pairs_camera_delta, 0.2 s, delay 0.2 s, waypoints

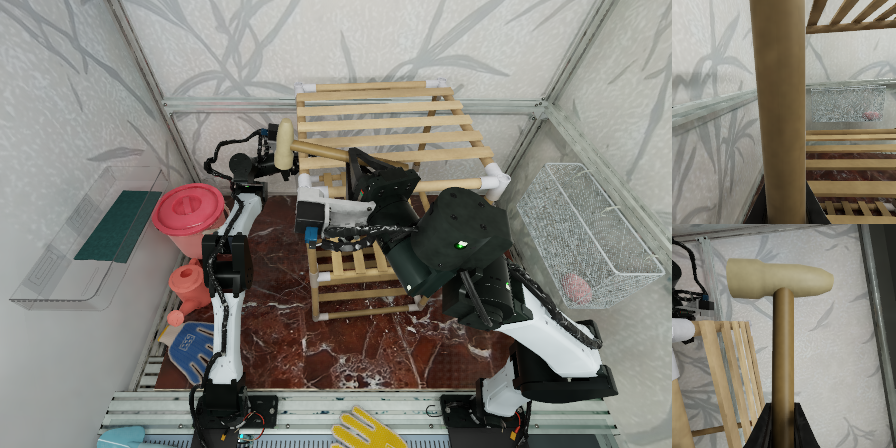R 25 -87 423, -41 -79 46, 18 -57 -80, 15. L -68 -192 844, 97 -23 -4, 16 78 -60, 16. Camera 893, 1 -63 -78

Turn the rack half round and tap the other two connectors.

R: position x=+10 y=+0 z=+0 rotation rx=+0.2 ry=+0.1 rz=+0.1 grip=-15 | L: position x=-2 y=+0 z=+0 rotation rx=-0.6 ry=+0.1 rz=+0.0 grip=-16
